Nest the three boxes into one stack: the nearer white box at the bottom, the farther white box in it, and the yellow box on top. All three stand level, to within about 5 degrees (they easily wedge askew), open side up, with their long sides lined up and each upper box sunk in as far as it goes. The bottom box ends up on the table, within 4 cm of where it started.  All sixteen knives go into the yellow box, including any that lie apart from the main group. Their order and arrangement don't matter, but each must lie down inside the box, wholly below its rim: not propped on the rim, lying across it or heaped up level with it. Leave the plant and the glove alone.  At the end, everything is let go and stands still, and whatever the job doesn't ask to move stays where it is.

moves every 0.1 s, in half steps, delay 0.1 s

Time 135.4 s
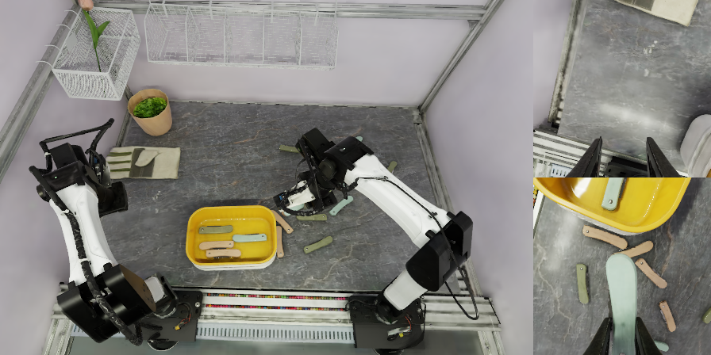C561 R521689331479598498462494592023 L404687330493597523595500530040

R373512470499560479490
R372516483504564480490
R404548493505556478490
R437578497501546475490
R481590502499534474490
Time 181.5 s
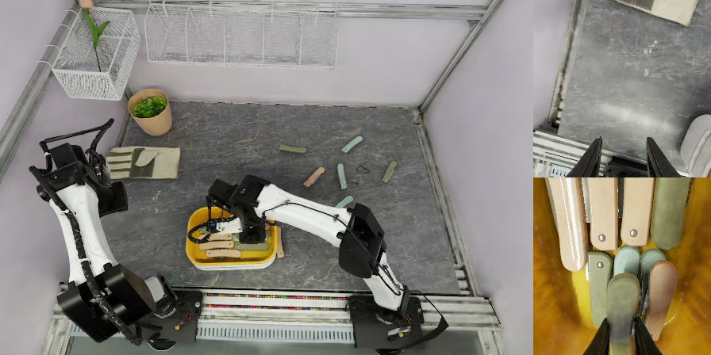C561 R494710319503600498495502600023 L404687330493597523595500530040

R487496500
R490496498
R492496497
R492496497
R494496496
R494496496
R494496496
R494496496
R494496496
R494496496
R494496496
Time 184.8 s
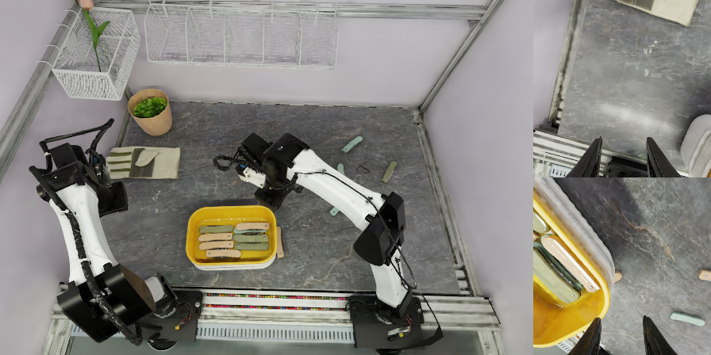C561 R510694342496600503566500575039 L404687330493597523595500530040

R589478590500610509500
R586486592500612509500
R581494592502612508500
R573516589498612505500
R571540588493612503500
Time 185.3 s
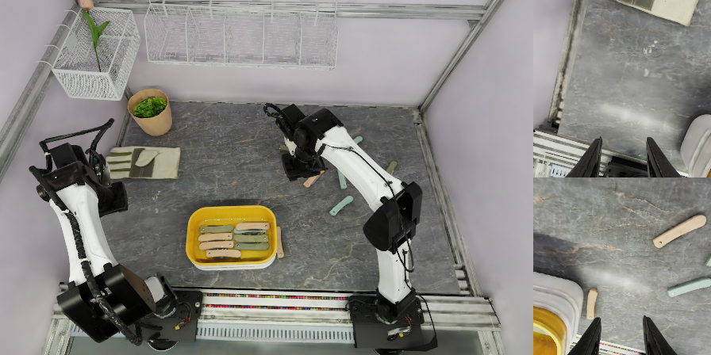C561 R528693360496600506599503515039 L404687330493597523595500530040

R568568587489612501500
R567578585488612499500
R559590578491604500500
R552600573495596498500
R535598554498572501500
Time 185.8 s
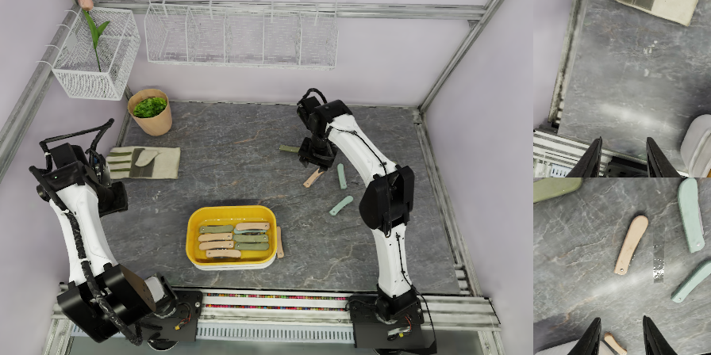C561 R541709374500600499587499450039 L404687330493597523595500530040

R523598538498550501500
R512578521500530500500
R506558517501516502500
R504534514504510503500
R503520512503506501500
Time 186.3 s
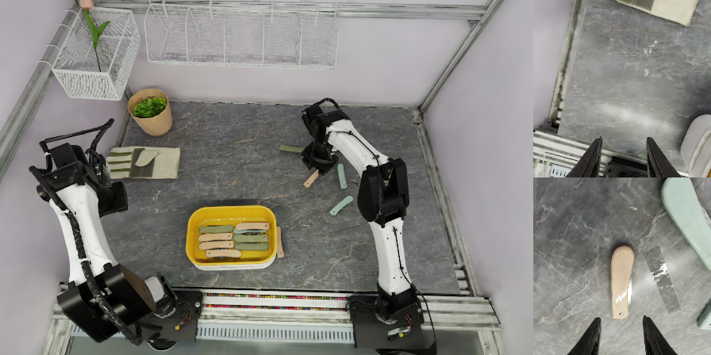C561 R544722378501600498575498434039 L404687330493597523595500530040

R504514505
R504508505
R508510503
R510510502
R509510500
R509508500
R509510500
R509510500
R509510500
R509510500
R509510500
R511518499
R508528498
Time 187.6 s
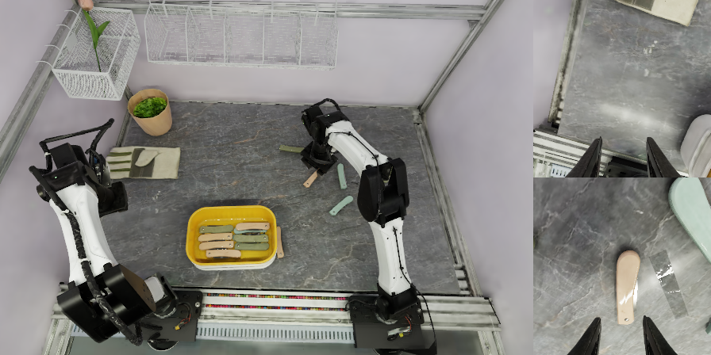C561 R543723379500600500574500433039 L404687330493597523595500530040

R508542498
R508550498
R508548503
R506544504
R506532508
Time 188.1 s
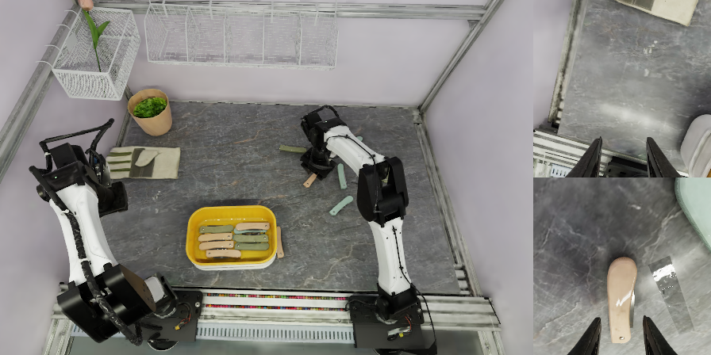C561 R544730378501600498574498433039 L404687330493597523595500530040

R505522506
R507514506
R506512504
R507510501
R508510498
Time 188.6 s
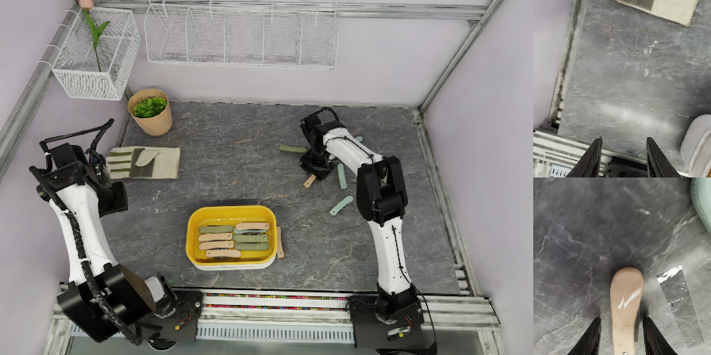C561 R544732379500600500574500433039 L404687330493597523595500530040

R508510498
R508510498
R508508498
R508508498
R508508498
R508508498
R508508498
R505508497
R504508498
R501504497
hold
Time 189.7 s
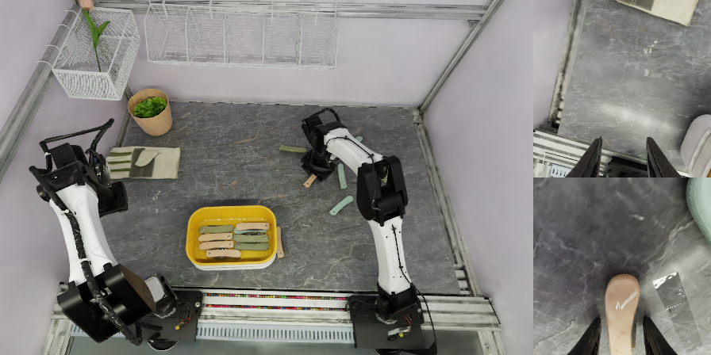C561 R545733379501600499573499432039 L404687330493597523595500530040

hold
R499502498498500501468
R499502498498500501468
R499502498498500501484
R499502498498500501485
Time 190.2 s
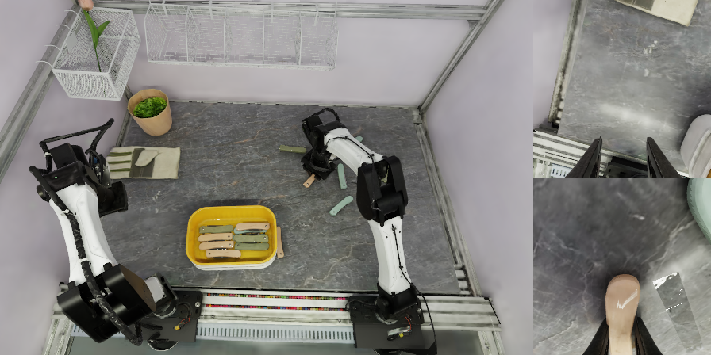C561 R545733379500600499573499432023 L404687330493597523595500530040

R499502498498500501485
R499488498
R499474498
R490436489501488502490
R479400483504478503490
R455362466511452504490
R435328451517432507490
R411308434522412509490
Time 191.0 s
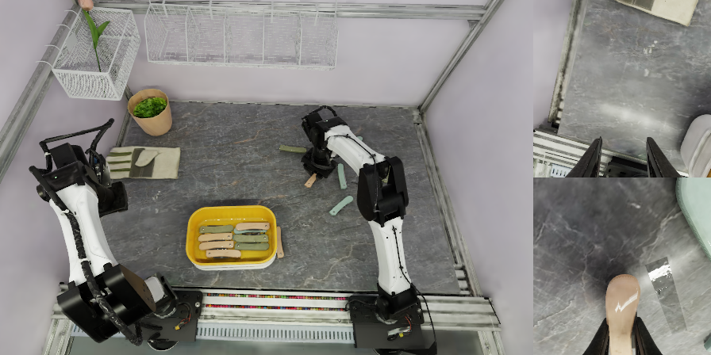C561 R542724375501600497582497443023 L404687330493597523595500530040

R401308427525400510490
R405328421522396509490
R411350416519396507490
R408378404516396506490
R402396396516394506490
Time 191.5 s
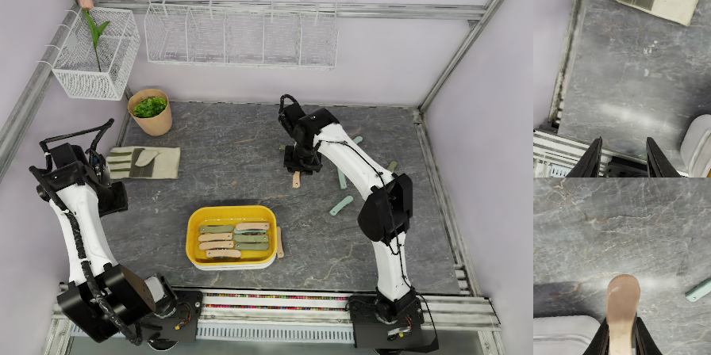C561 R522698362494600506600506502023 L404687330493597523595500530040

R390418386514394507490
R382432383515394508490
R378444383515394508490
R376454384516396510490
R374468389517396512490
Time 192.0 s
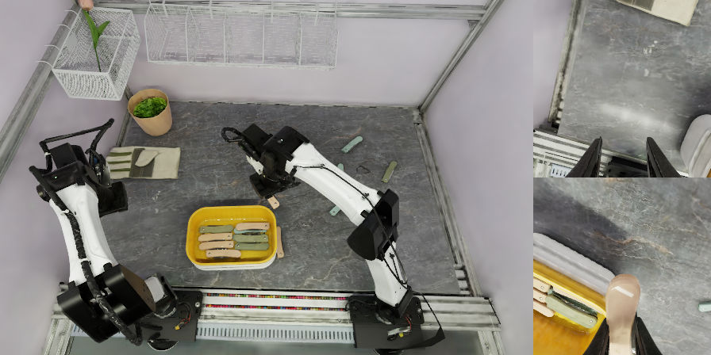C561 R498691339489599506577505564023 L404687330493597523595500530040

R375492391516398510490
R374516394516398510490
R371522395517398512490
R379534409513408514490
R387542421510416513490
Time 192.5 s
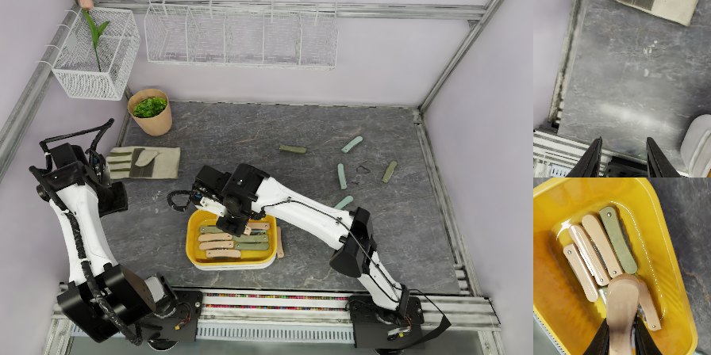C561 R476697317485599503524501597023 L404687330493597523595500530040

R420552447504440505490
R443554469502460499490
R466538485499478498490
R481518489498486501490
R483492488500490504490
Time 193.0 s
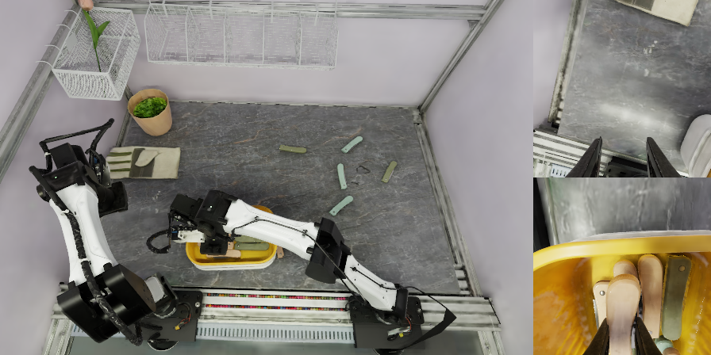C561 R467712312490599500500500600023 L404687330493597523595500530040

R485480487500492509490
R485478487500494509490
R488482488499494507490
R490482487499494507490
R488482488499494507490
R488482488499496507490
